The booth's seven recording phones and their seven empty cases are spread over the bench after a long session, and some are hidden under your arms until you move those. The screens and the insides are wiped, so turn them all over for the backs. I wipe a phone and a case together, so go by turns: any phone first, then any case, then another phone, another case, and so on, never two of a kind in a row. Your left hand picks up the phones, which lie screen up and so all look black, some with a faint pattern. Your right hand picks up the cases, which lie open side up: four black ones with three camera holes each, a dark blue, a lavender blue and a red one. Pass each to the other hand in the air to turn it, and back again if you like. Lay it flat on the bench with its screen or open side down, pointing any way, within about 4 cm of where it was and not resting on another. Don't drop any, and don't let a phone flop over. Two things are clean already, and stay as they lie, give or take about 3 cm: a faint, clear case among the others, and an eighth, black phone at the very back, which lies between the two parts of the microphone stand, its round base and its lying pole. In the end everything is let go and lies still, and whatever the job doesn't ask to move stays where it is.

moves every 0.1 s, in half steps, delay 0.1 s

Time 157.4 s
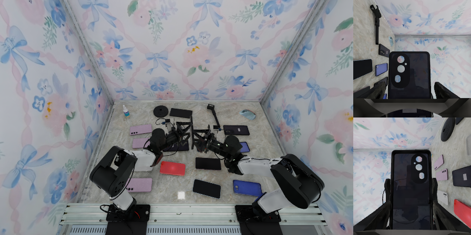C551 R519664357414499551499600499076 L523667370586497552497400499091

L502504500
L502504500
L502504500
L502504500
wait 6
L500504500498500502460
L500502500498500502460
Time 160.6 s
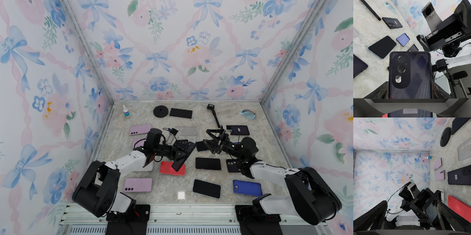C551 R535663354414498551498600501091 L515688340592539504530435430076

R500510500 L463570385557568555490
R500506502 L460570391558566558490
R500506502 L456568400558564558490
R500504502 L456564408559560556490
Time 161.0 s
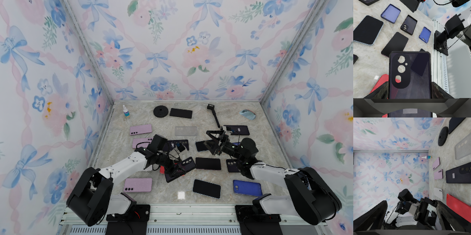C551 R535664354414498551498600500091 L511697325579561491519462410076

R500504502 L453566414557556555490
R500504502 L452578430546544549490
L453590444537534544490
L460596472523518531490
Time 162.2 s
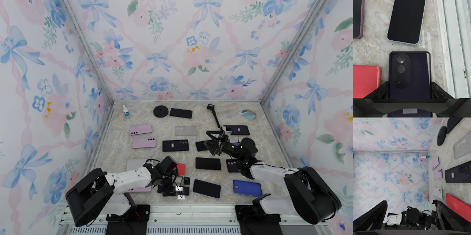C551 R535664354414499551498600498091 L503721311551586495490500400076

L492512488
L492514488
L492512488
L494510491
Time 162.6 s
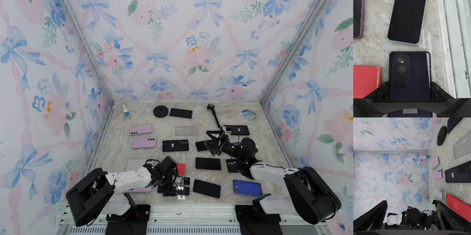C551 R535664354414499551498600498091 L502722311551586495490500400076

L497506493
L499504496
L499502496
hold
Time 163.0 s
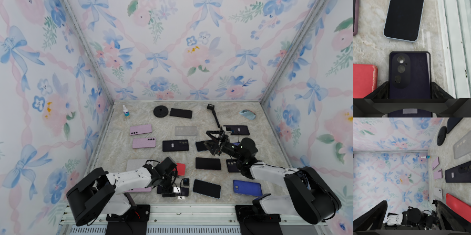C551 R535664354414499551498600498091 L501723310550587494490499400076

hold
hold
L502498498498502500516
L502498498498502500516
L502490498498500500515
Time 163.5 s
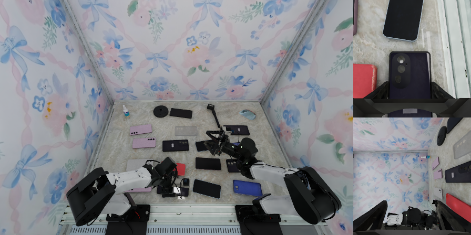C551 R535664354414499551498600498091 L501723310549587494490499401084

L502480498
L504446501
L510412502
L543402508501504496500
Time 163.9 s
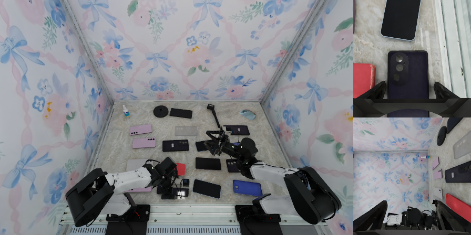C551 R535664354414499551498600498091 L501720309549587493489498401091

L564416504498510500500
L598458500495514505500
L624484503492516509500
L619496508495512507500
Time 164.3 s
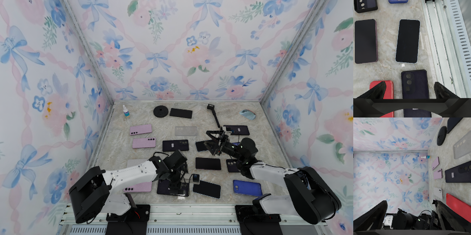C551 R535664354414499551498600498091 L518709310550586488478499402091

L601492515498508502500
L557488513
L529488509
L511490506
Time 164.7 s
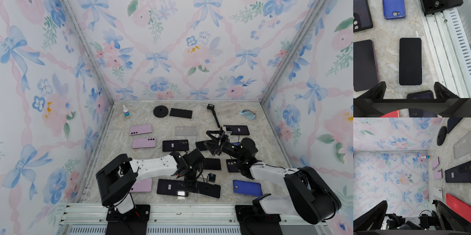C551 R535664354414499551498600498091 L530709311548586485473498404091

L509492506
L509492506
L509492506
L505492505
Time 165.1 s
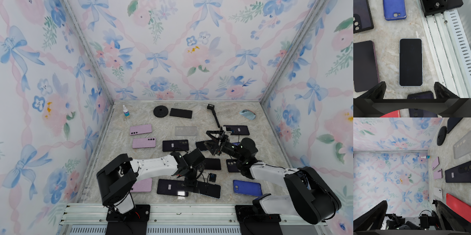C551 R535664354414499551498600498091 L530709311549586485473498404091

L501496504
hold
hold
hold
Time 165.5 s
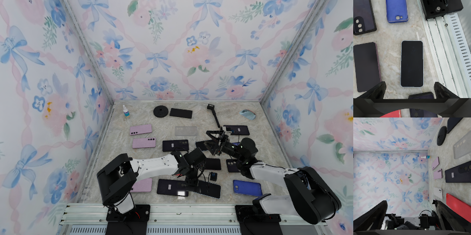C551 R535664354414499551498600498091 L531708312549586485474498403091

hold
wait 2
L506514499
L511526498
L523550494
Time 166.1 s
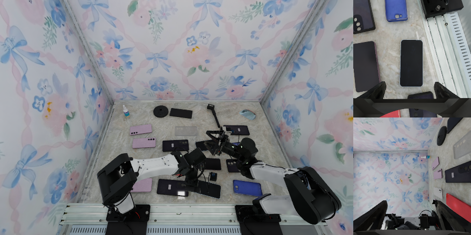C551 R535664354414499551498600498091 L531709311548586485475497403091

L532568490
L526570491
L515564495
L510544502505498497500
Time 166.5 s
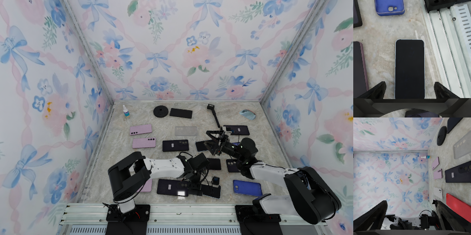C551 R535664354414499551498600498091 L535718309546587484474496404091

L507534503505498495500
L504524501
L498518498
L496512497
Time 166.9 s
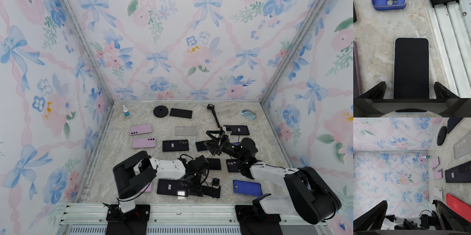C551 R535664354414499551498600498091 L536722310548587485475497403091

L496512497
L495512495
L494510497
L496506497
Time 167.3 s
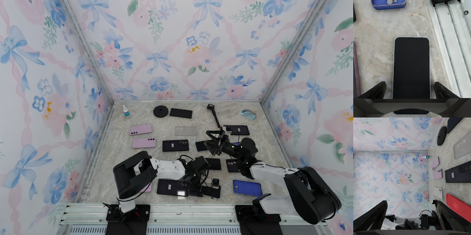C551 R535664354414499551498600498091 L536723310548586486475498403091

hold
hold
hold
hold
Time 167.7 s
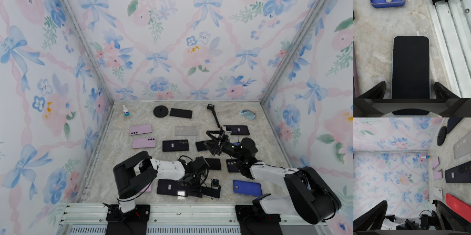C551 R535664354414499551498600498091 L536724310549586486475499403091

R514500511502506500500 L498500500500500500460
R529500520502510500500 L498500500500500500460
R569500546502524500500 L500486500500500500460
R602498564502536500500 L498470500500500500460
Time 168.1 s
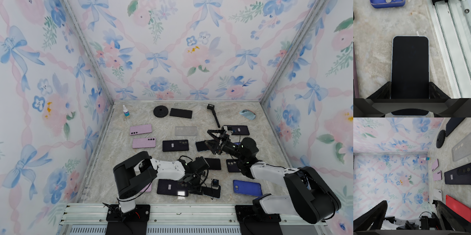C551 R538664357416499554498600498091 L536724310549586486475498403069

R637498573500546500500 L498432502500500500460
R652500569500550500500 L500394502498500500460
R662500559500552500500 L499370516490490488490
R666498548500552500500 L505360529480480476490
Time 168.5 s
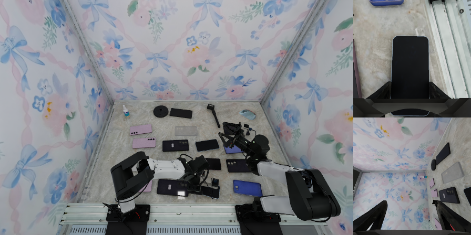C551 R561664369434499575498600499091 L534719309545588485475496403069

R657500532500548500500 L496378544462464462490
R647500520500544500500 L491398557446450453490
R602500509500530500500 L490406561437444443490
R567500502500520500500 L495406558433442436490
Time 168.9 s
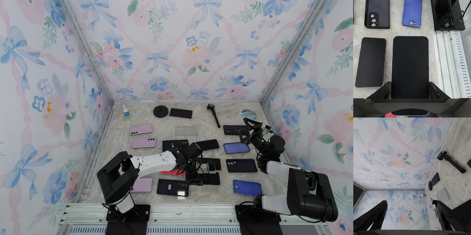C551 R588664375458499591498600500091 L532706318559579484496482402069

R528500501500508500500 L503394560434444429490
R512500500 L512380565439442423490
R498500498 L511370571441442422490
R491500496500498500500 L510366575444442420490
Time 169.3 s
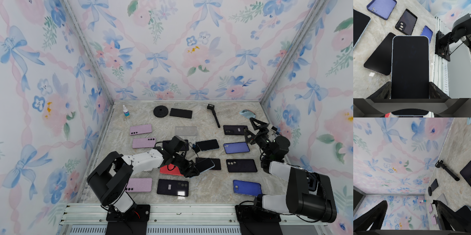C551 R593664375463499593498600500091 L528702327580558487525448418069

R454502485500486500500 L505360580446442421490
R419502475500474500500 L500358586450440421490
R368504457500458500500 L495354589452438422490
R338508441500448500500 L493352592454438422490
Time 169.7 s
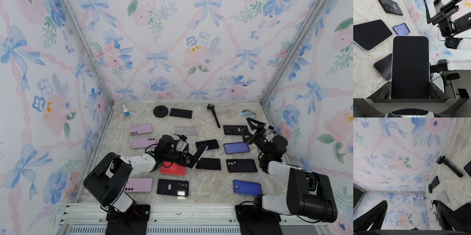C551 R586663374457498590498600501091 L527693338594533506532418453069

R322514432498442500500 L486356595455434424490
R324516432496440499500 L479366600454432428490
R331512434498444500500 L477382587463438438490
R341514437498446498500 L475396577472446446490
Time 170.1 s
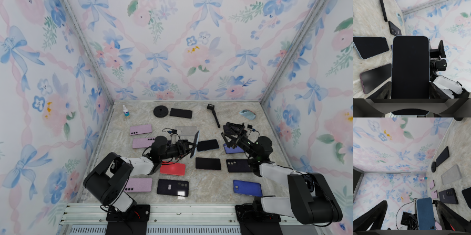C551 R554664364427498569498600500091 L526679352593512535515401493069

R376510454498458498500 L482416554487464459490
R408498470502470498500 L485426536500476469490
R452492483504484501500 L490434522508486477490
R478496490504492501500 L493438515514492482490
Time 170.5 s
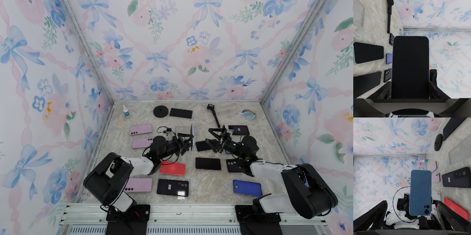C551 R537665358415500553499600498091 L524676359588508547505400508069

R493500495 L496440511517494485490
R495500495 L497440507519496487490
R495500495 L497444507519498487490
R495498495 L499450506516498489490
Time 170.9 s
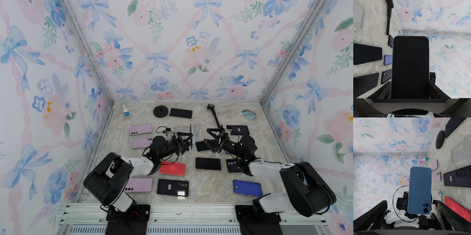C551 R536665358415500552498600498091 L523674360587506549502400507069

R495500495 L500456502514500490490
R497502495 L502466500511500494490
R499502496 L500478502507500497490
R500502498 L502488502
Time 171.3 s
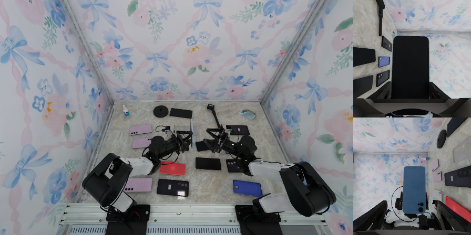C551 R536665358414499552498600499091 L523669360587499549498400501069

R500504498
R500504498
R500504498 L500506500
R500504498 L500508500
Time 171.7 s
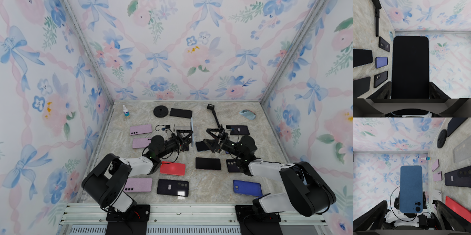C551 R536665358414499551498600499091 L523667360587497549497400500069

L500508500
L500508500
L500506500
L500506500
L500504500
hold
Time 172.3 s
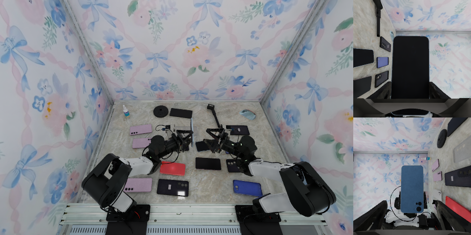C551 R536665358414499551498600499091 L523668360587499549498400500069

hold
hold
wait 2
R489500506
R479500514
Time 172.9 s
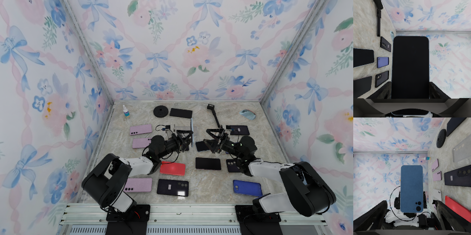C551 R535665357414499551498600499091 L523668360587499549498400500069

R456498530
R442488550504500503500
R445476553507502503500
R459474547507504503500
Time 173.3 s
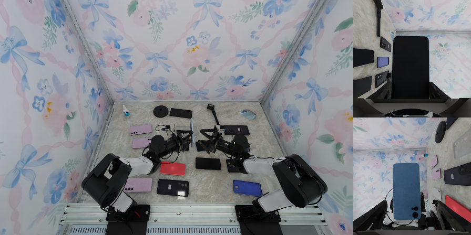C551 R527668361412501547500600496091 L523668360587499549498400500069

R482476531507506503500
R494480523506506503500
R499484518504506503500
R499484518504506503500
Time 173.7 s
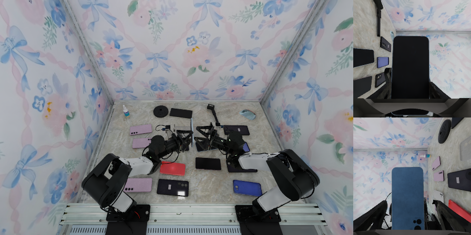C551 R524667363412501548499600497091 L523668360587499549498400500069

R499484516504504503500
R499484516504504503500
R490486519
R482490521
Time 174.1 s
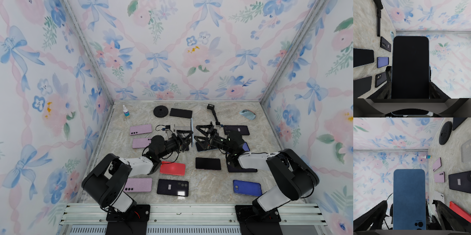C551 R524666364413499549498600499091 L523668360587499549498400500069

R476496520
R474498518
R484500511
R493500507
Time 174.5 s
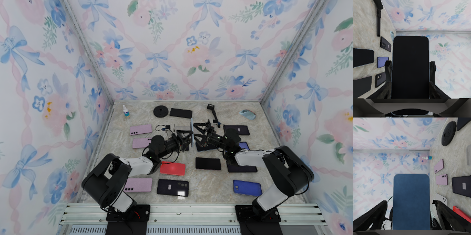C551 R520665367413499549498600499091 L523668360587499549498400500069

R499502504
hold
hold
R500502502500500500460
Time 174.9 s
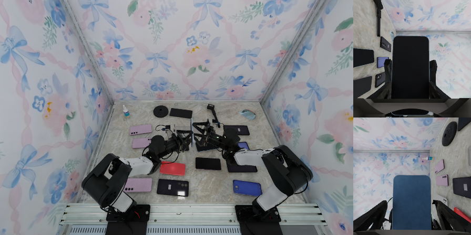C551 R520665367413498549498600500091 L523668360587499549498400500069

R500502502500500500460
R500502502500500500460
R500500502500500500460
R500500502500500500460
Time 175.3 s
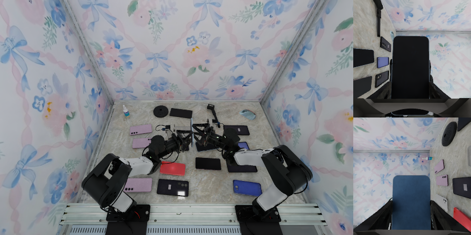C551 R520665367413499549498600500069 L523668360587499550498400500069

R500500500500500500460
L500500500500500500524
L500500500500500500524
L494500501500500500521
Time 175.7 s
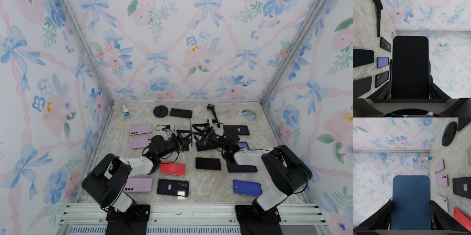C551 R520666367413499549498600499069 L523667360587498550498400499081

R500492500 L486512497
R502498488507496495490 L456512498
R504504478512490488490 L425514498
R511524451524478470490 L411514495
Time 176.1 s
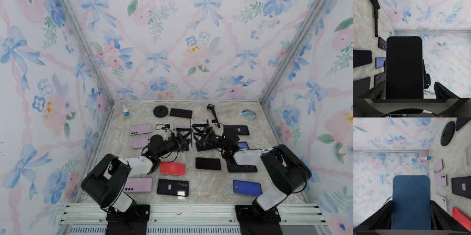C551 R519666367413500549499600499069 L521666361587496549497400498091

R516538424535466456490 L418518491495502503500
R526548397548454442490 L455534481489508504500
R528554383557444433490 L479544480485510505500
R528566373560440428490 L496544479485510505500
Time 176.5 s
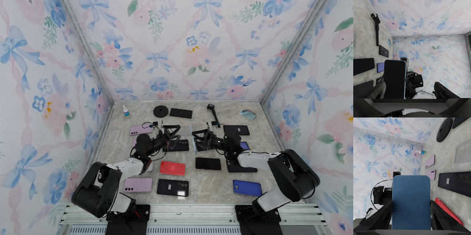C551 R521672358408513538520597516069 L508662363585493552495400493091

R529582367557436425490 L499542484485506505500
R532594364554436421490 L496542487485504505500
R534600362552436420490 L494542489485502505500
R534594362554434421490 L494542489485502505500
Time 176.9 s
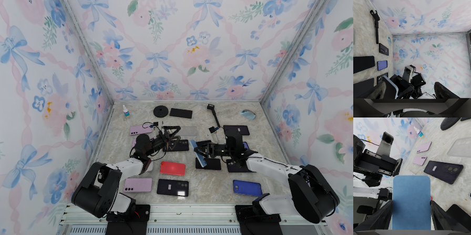C551 R524681342410538521543574551069 L508663362586493550495400494091

R539584371556436421490 L496536491487502504500
R543580378558440421490 L499524496489502502500
R546580385558442421490 L500514500491500502500
R551582402553450426490 L500512502494500501500
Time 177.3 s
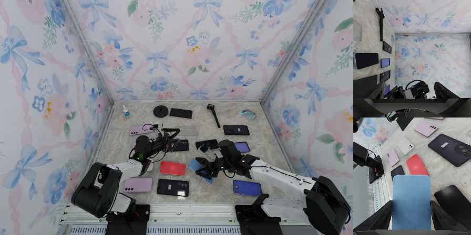C551 R526692321425566509543538582069 L508666360587496549497400498091

R556590417546460431490 L500508502
R555600447530476447490
R546602470521488463490
R534586492512498480490
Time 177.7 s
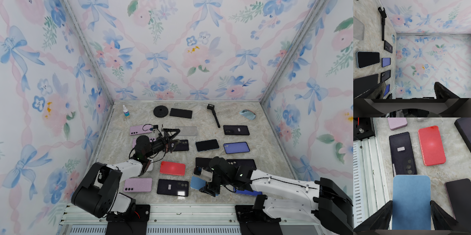C551 R530705307446583510528507596069 L508667360587498550497400500091

R518568501506500491490
R502538502
R495520503503498505490
R498514500
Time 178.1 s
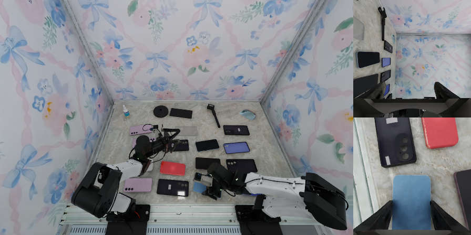C551 R534715307452587513528501596069 L508667360587498550497400500091

R503518494
R508520491
R510518492
R510514492
